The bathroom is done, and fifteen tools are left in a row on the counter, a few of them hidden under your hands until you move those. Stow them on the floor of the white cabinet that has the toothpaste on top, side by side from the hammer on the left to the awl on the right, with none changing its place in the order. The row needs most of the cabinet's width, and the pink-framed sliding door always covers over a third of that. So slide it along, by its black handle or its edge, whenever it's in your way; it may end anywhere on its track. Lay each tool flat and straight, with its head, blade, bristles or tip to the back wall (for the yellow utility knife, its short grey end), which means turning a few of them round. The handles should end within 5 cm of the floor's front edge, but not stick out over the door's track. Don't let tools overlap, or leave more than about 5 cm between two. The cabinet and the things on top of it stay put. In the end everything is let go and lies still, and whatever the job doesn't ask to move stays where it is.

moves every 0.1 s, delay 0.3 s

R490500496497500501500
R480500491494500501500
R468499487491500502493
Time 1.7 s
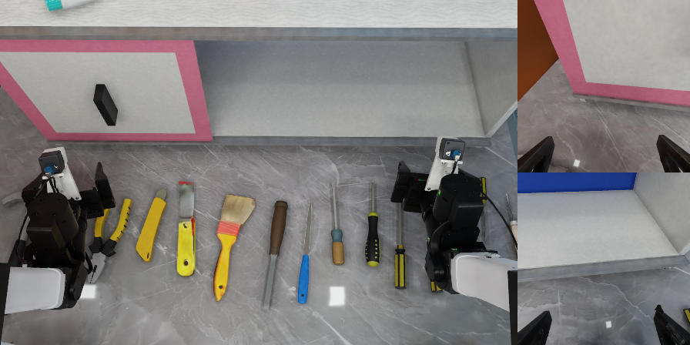C565 R578703347513546588599499486096 L412700345479534592598507520096

R466495485490502502493
R468496485489504502492
R470497484487506502500
R471500481486507501494
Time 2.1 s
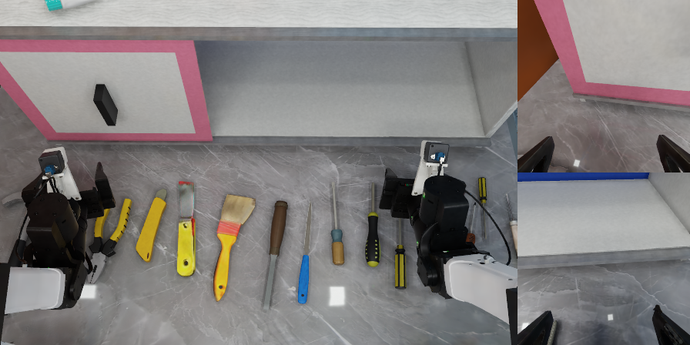C565 R569704343509552585600499491091 L412700345479534592598507520096

R471500480486507501500
R472500479486507501494
R473499479486507501500
R473499480486507501494
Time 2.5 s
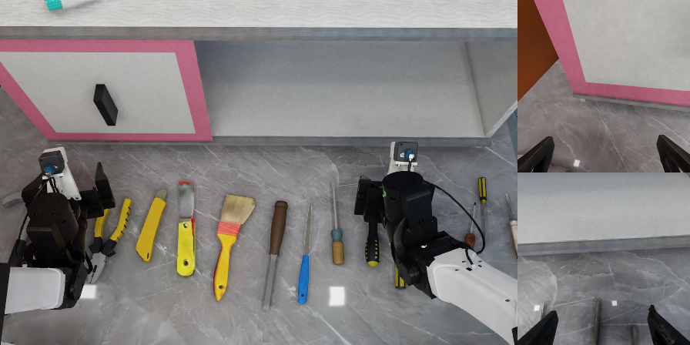C565 R554703338506563577600501492082 L412700345479534592598507520096

R472501480486507500500
R472504479485507499494
R472504478485506499495
R473502478486506499494
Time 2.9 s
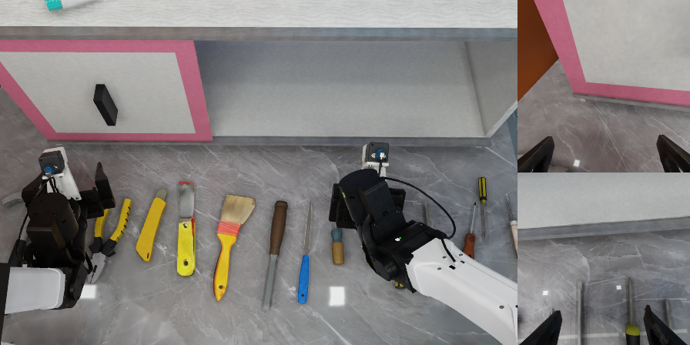C565 R541702333504572569600503491075 L412700345479534592598507520096

R473501478486506499500
R472502478486506499494
R472502478486505499500
R474502478486504499495
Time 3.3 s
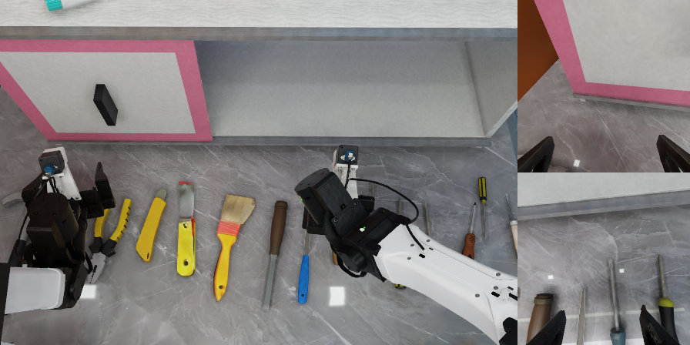C565 R530703328503580560599504490069 L412700345479534592598507520096

R476502479487504499500
R487502484490503499500
R489502486491503499500
R490502487491503498500
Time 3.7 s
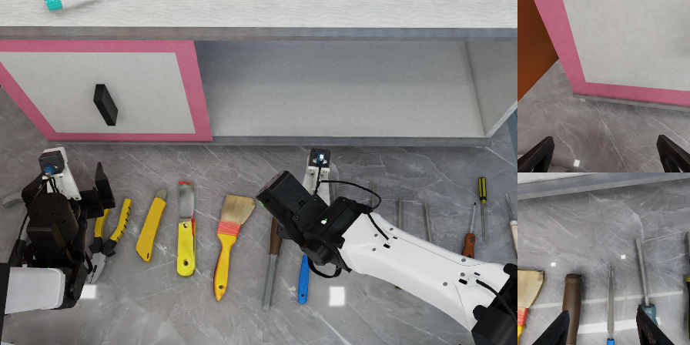C565 R518702323503587549599503487062 L412700345479534592598507520096

R488501489493502498500
R488500489494501499495
R492500489494501498495
R493500491494501498500
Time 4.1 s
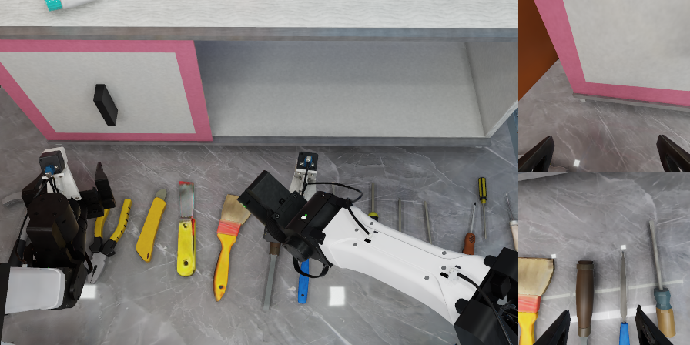C565 R514703321503590543599503485062 L412700345479534592598507520096

R493500493495501498500
R494501492495500498500
R494500492496500498500
R493500493496500498500
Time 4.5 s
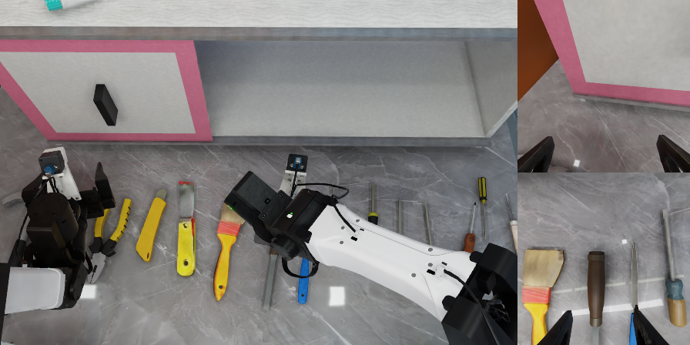C565 R510703319503592539599504484057 L412700345479534592598507520096

R495500494496501498500
R498500495497501498500
R501500496498501498500
R501500496
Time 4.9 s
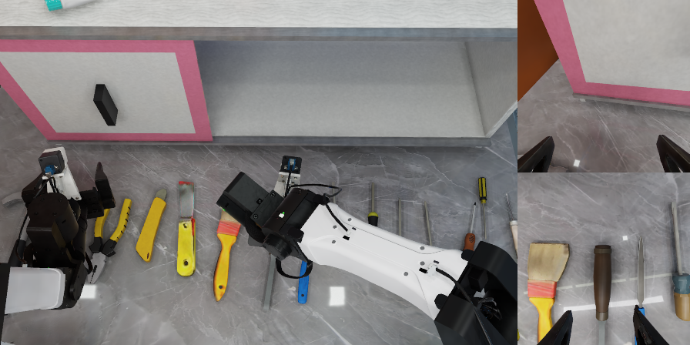C565 R507703317502593536599504484057 L412700345479534592598507520096

R501500497
R501500497498500498500
R501499498
hold
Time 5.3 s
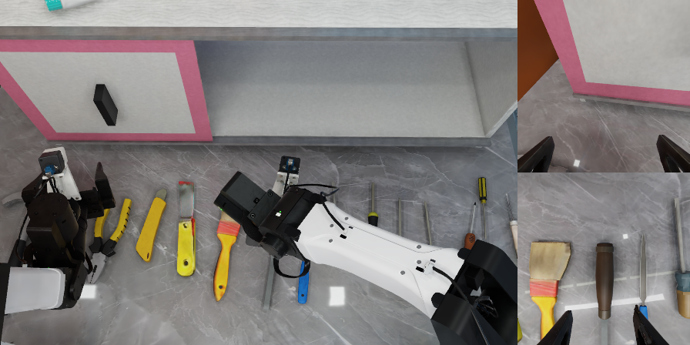C565 R507703317503593536599504484057 L412700345479534592598507520096

hold
hold
hold
hold
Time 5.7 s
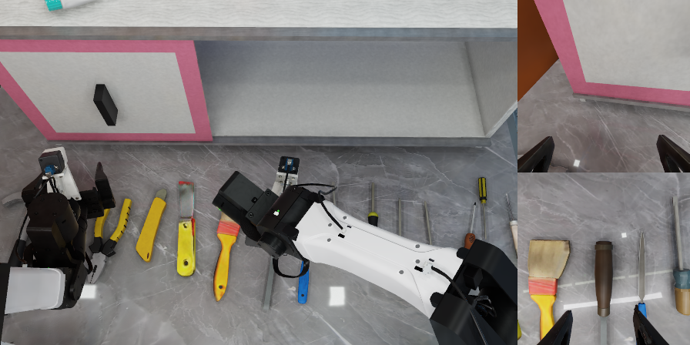C565 R507702316504594534599502484057 L412700345479534592598507520096

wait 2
R500507505493499501500
R501513510485499502500
R502519513478499503500
R506521513475499503500
